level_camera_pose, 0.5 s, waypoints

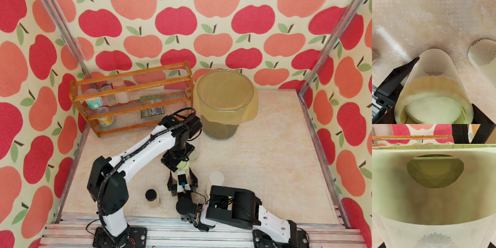R -41 863 344, -18 3 98, 98 0 18, 78. L -44 775 353, 0 100 0, 63 0 77, 78. Camera 919, -2 82 57, 100 2 0
R490716336482503598598500518078 L489694338500600500563500577078

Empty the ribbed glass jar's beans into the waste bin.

R490716336482503598598500518061 L489687339500600500561500579061
